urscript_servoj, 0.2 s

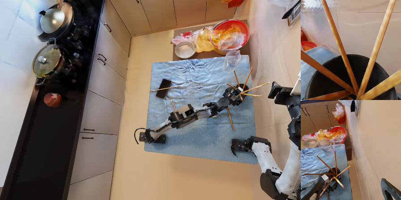R joints -9 54 84 -62 1 0, 248 -351 384, 83 -15 -54, -17 -99 1, 93. L joints -63 147 90 49 -13 -1, 333 -264 69, 64 -76 -12, -76 -65 -1, 76. Camera 2 4 1060, 25 30 -92, 8 -95 -29
servoj([-0.1517, 0.9367, 1.4593, -1.0848, 0.0175, 0.0016]) # right
rq_move(0) # right
servoj([-1.1031, 2.5651, 1.5781, 0.8597, -0.2341, -0.0210]) # left
rq_move(46) # left

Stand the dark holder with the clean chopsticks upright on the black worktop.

servoj([-0.1531, 0.9298, 1.4599, -1.0715, 0.0155, 0.0108]) # right
servoj([-1.1014, 2.3765, 1.3901, 0.8892, -0.2412, -0.0217]) # left
rq_move(159) # left
